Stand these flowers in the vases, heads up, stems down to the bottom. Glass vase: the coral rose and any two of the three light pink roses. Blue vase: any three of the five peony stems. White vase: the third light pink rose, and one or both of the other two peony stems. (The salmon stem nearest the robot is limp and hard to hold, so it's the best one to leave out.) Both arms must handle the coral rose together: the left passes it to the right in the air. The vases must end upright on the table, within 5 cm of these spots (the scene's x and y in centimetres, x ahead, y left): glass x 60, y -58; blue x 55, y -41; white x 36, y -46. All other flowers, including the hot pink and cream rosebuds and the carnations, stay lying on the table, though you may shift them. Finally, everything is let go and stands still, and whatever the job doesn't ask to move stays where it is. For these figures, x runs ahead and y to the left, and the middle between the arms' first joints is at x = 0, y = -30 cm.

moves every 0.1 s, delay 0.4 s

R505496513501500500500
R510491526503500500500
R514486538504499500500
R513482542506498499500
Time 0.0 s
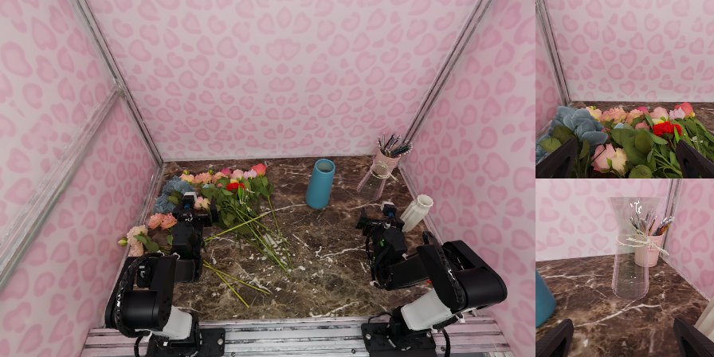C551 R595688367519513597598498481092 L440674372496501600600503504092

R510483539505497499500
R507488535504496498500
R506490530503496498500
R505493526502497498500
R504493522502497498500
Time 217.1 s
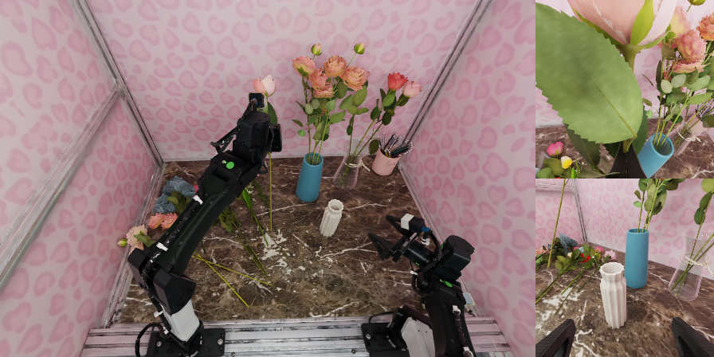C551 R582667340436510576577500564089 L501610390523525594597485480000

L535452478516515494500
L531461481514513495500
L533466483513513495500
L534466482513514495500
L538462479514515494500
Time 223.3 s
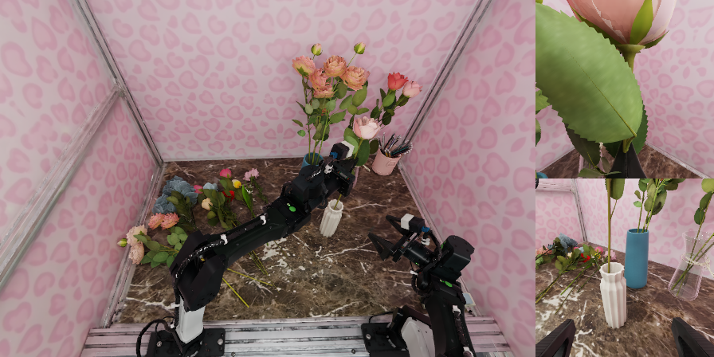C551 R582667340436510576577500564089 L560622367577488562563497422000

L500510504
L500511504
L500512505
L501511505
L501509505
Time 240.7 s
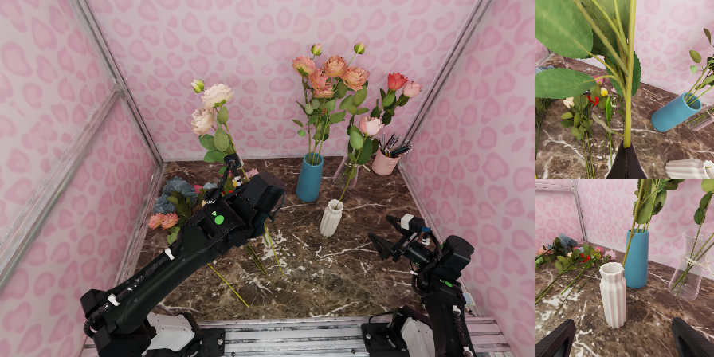C551 R582667340436510576577500564089 L487628352493544589595476519000

L562456510519527496500
L560457508518527496500
L551462505516523495500
L550463504516523495500
L551463503517523495500
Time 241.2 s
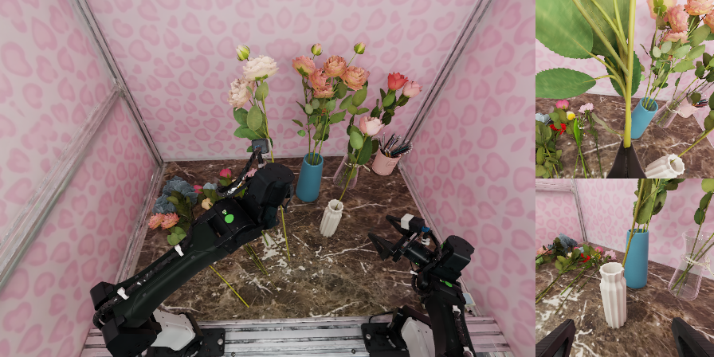C551 R582667340436510576577500564089 L505616357517529594597478489000

L547466502516521495500
L549466501517522495500
L551465500517523494500
L546465499516521494500
L547465499517522494500
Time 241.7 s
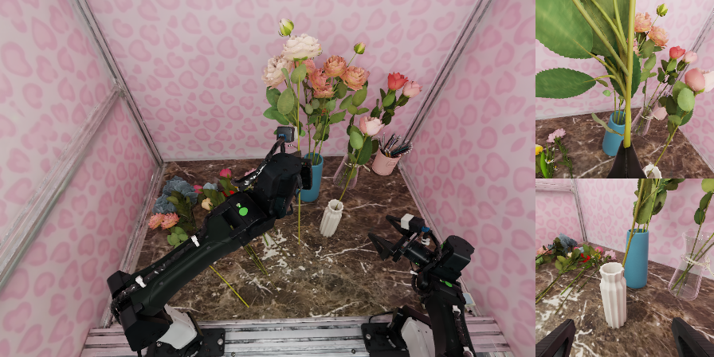C551 R582667340436510576577500564089 L521608361537517591592482466000

L547466499518522494500
L544466498517521494500
L542469497517520494500
L536471495515518495500
L531472495515517495500
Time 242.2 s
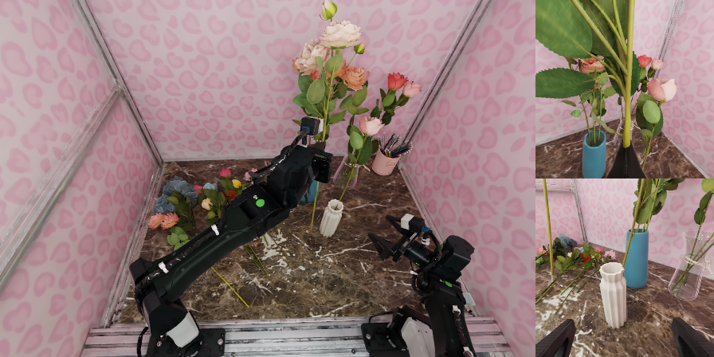C551 R582667340436510576577500564089 L536603363554506584584487447000

L525474495513515495500
L521476495512513495500
L516479496510511495500
L514480497510510495500
L513482498509509495500
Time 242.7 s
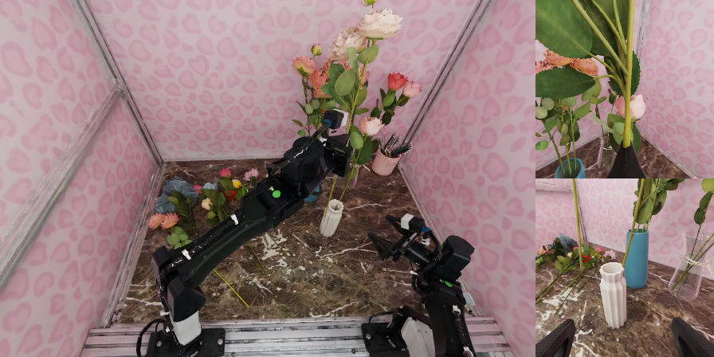C551 R582667340436510576577500564089 L549598365567497574574493433000

L513482498510509495500
L514483498509509496500
L513483498509509496500
L510483498508508496500
L507486498507507496500
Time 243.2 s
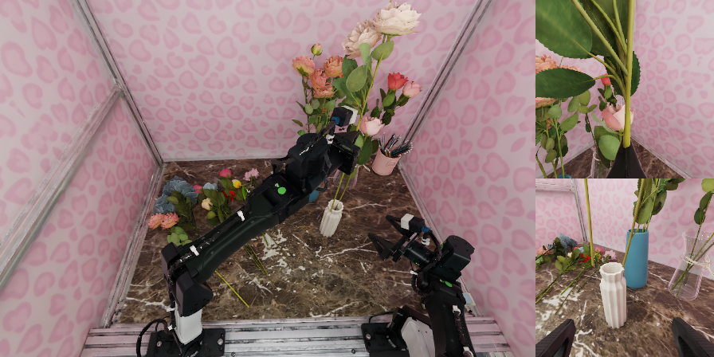C551 R582667340436510576577500564089 L553596364572493569569495428000

L505488498507506496500
L504489498507506496500
L504489498506505496500
L504489498506505496500
L504492498505505497500
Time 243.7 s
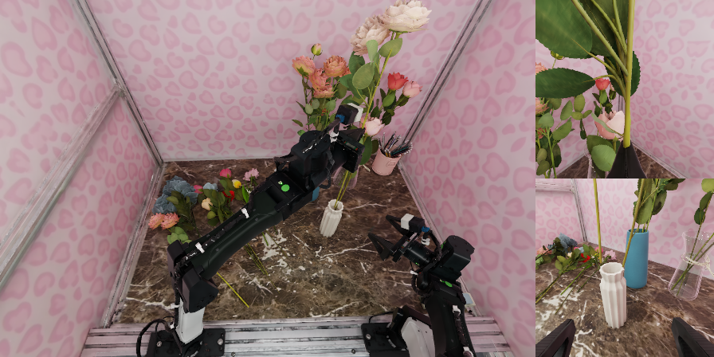C551 R582667340436510576577500564089 L556594365574490566567497425000

L504494498504504498500
L503496498503502499500
L502498499
hold
hold
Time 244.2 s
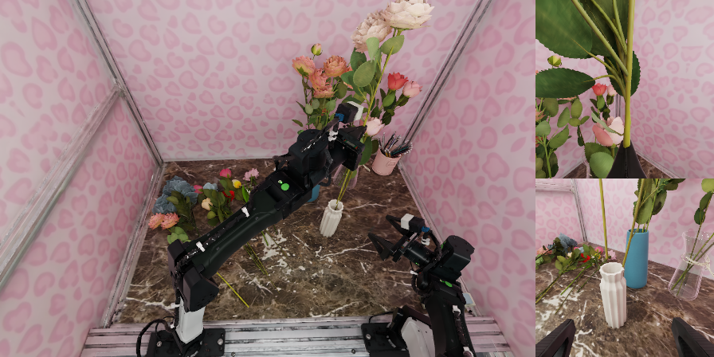C551 R582667340436510576577500564089 L557592364576486563564498423000

hold
hold
L496506501500500499500
L491511501
L489520502
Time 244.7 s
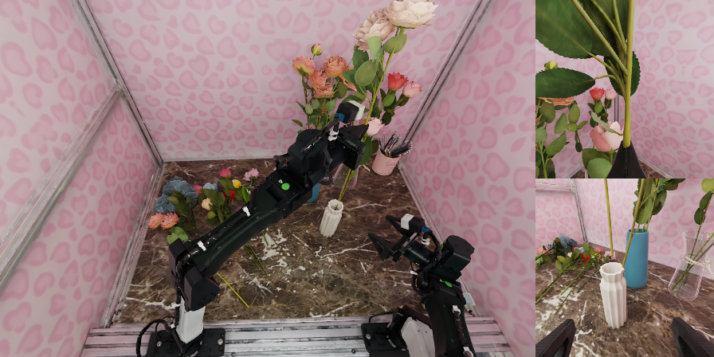C551 R582667340436510576577500564089 L557591364577484562563500422000

L484516500502500497500
L483506496504500494500
L485500493505500493500
L488500493505500493500
L490506494504500494500
L491513495503500495500
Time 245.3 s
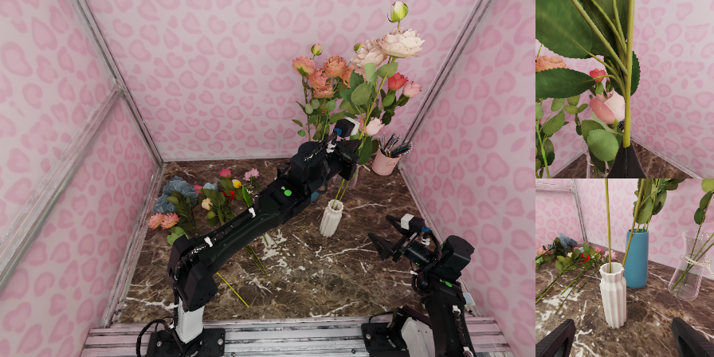C551 R582667340436510576577500564089 L558607368577491563563500422000

L492516496502500495500
L491504496502500495500
L492505497502500495500
L493508498502500495500
L494512499501500496500
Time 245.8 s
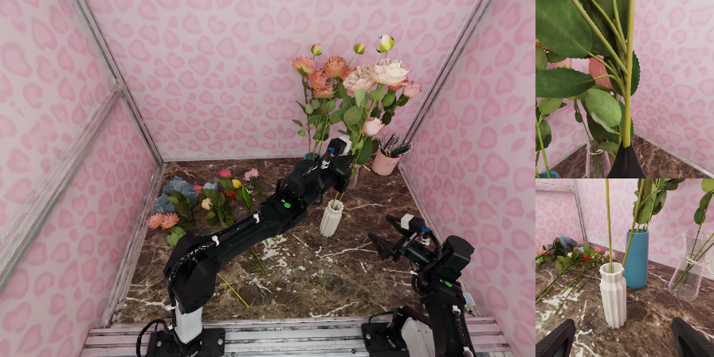C551 R582667340436510576577500564089 L557620368577491563563500422000

L496514500
L497512500500500497500
L498515501
L499517502
L499516502498500499500
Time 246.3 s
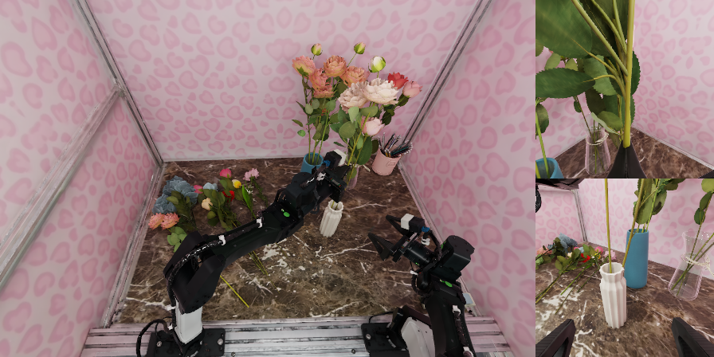C551 R582667340436510576577500564089 L557629367577490563563500422000

L498511502
L498509502
L498509502
L498512502
L499514502497500500500
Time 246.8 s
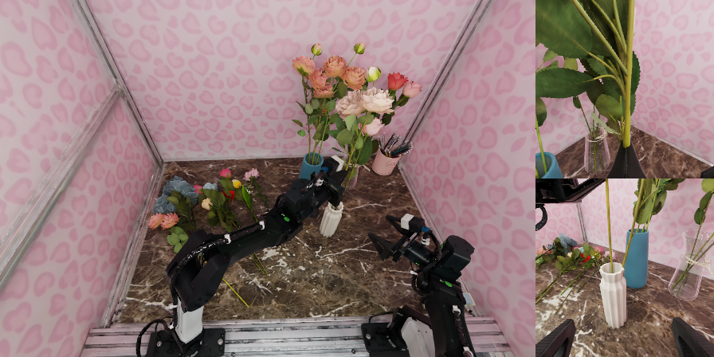C551 R582667340436510576577500564089 L557634367577489563563500422000

L498512502497500500500
L498508501
L498506501
L498505501498500499530
L498505501498500499530
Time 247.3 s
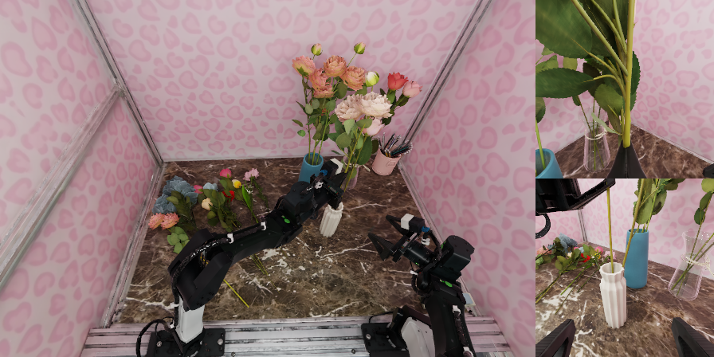C551 R582667340436510576577500564089 L557637367577489563563500422000

L498505501497500499520
L498506501
L499505501
L499503501
hold
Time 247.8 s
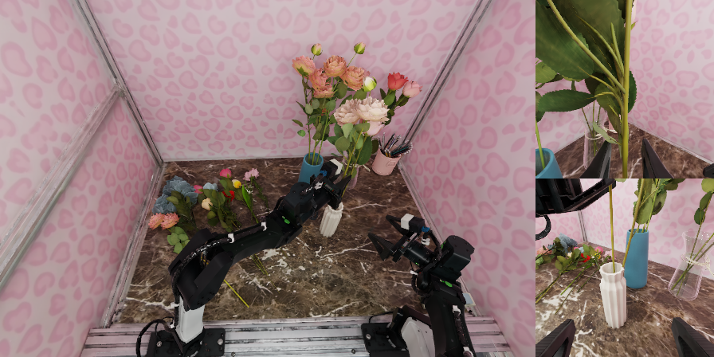C551 R582667340436510576577500564089 L557637367577488563563500422029

hold
hold
hold
hold
hold
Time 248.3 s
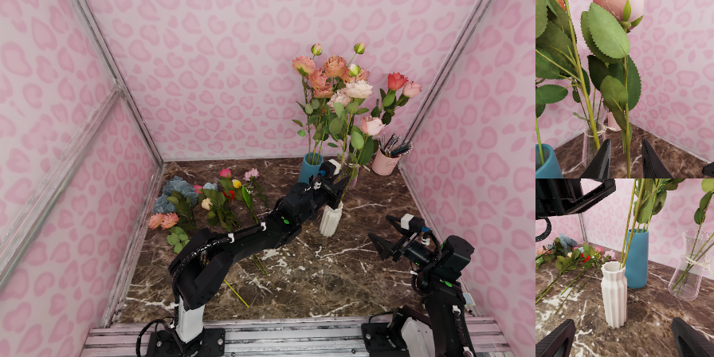C551 R582667340436510576577500564089 L556638368577489563563497422029

hold
hold
hold
hold
hold
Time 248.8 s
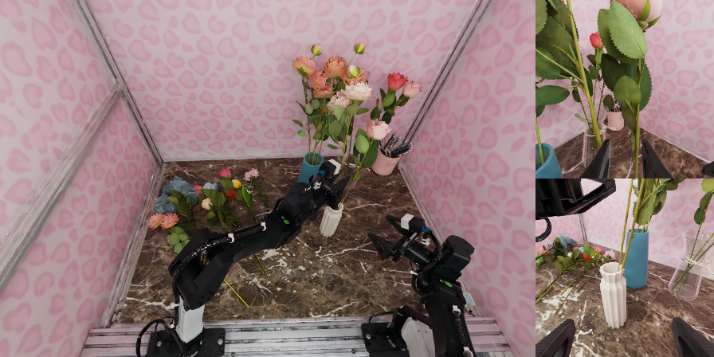C551 R582667340436510576577500564089 L556638368577489563563497422029

hold
L491498493
L482496486
L471491477
L464473472504500497500
L470465477505500495500
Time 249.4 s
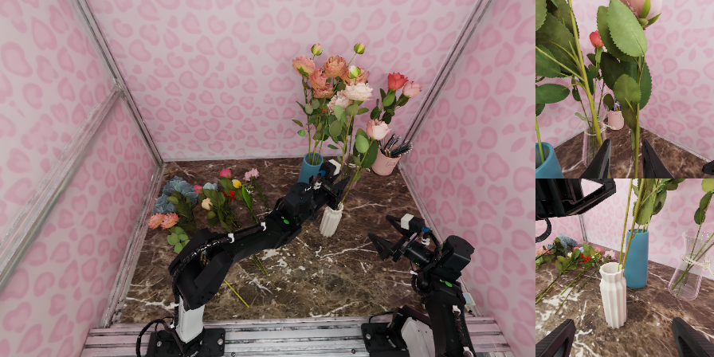C551 R582667340436510576577500564089 L556639368577490563563497422029

L470469477505499496500
L469482477503499498500
L471491479501498500500
L473491483501498501500
L476492487501497501500
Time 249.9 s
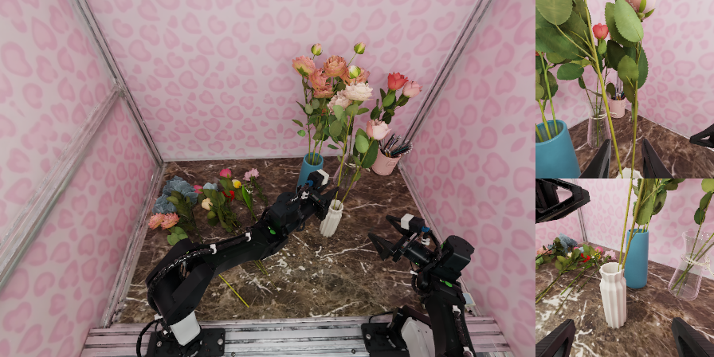C551 R582667340436510576577500564089 L546640360577494563563497422029

L477498488500497503500
L480500490500497503500
L483498492501497503500
L487496495502497502500
L488494496502497502500
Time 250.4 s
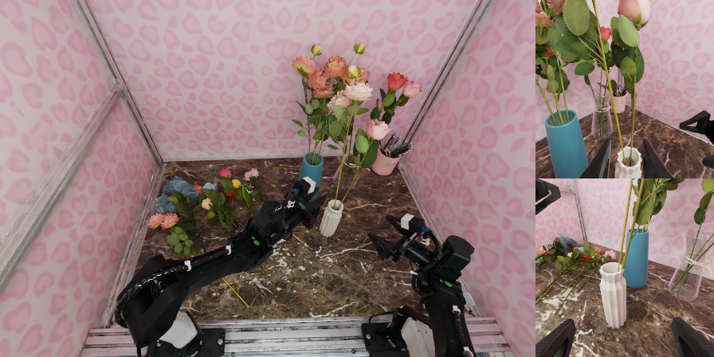C551 R582667340436510576577500564089 L537640352577496563563497423029

L488493496502497501500
L487493496502497501500
L487493495502497502500
L487493495502497502500
L489493496502497502500
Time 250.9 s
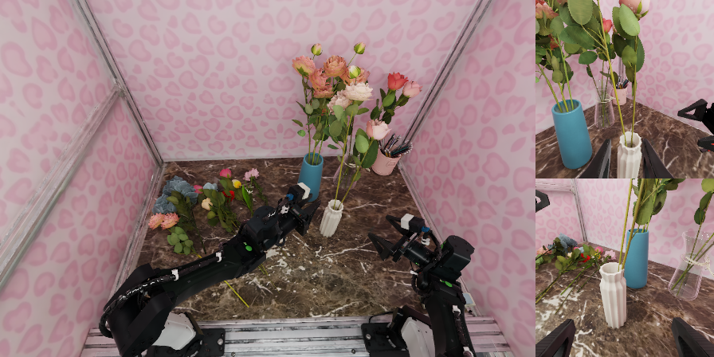C551 R582667340436510576577500564089 L533643349577501564564498423029

L492493498502497501500
L494493500503498500500
L495493500503498500500
L495492500503498499500
L495491500503498499500
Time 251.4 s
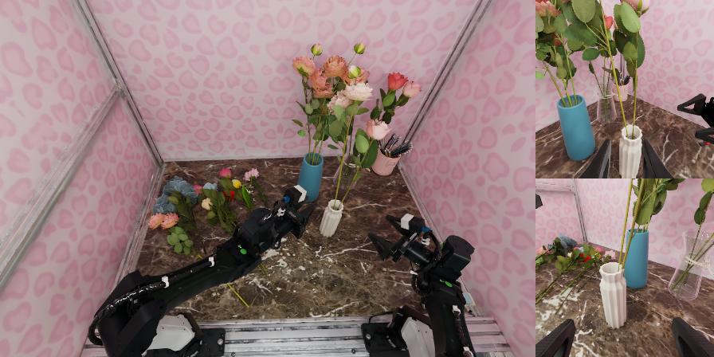C551 R582667340436510576577500564089 L530643347576503564564499424029

L496491500503498499500
L497492500
L498495500
L500498500
hold
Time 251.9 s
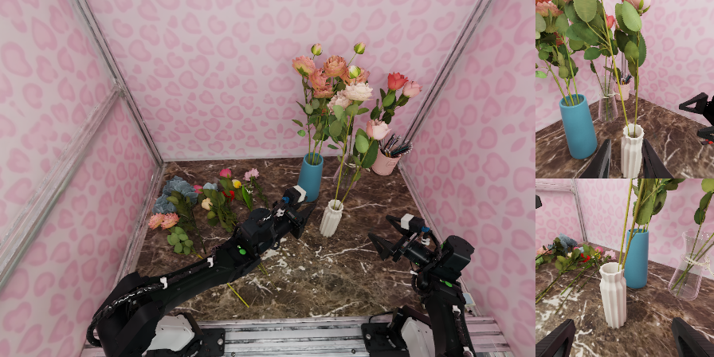C551 R582667340436510576577500564089 L529643347576503565565500424029

hold
hold
hold
hold
hold
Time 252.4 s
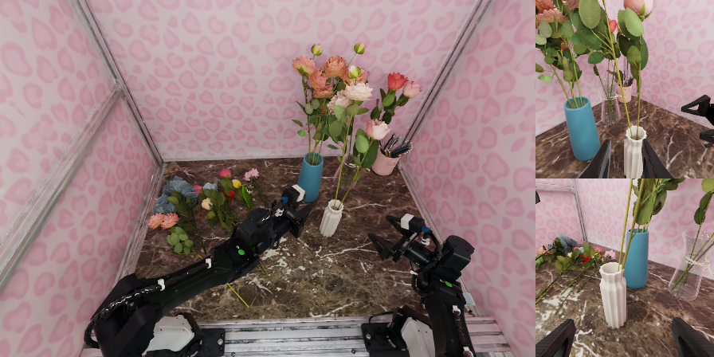C551 R582667340436510576577500564089 L528642348575502566566501425029

hold
hold
hold
hold
hold
hold
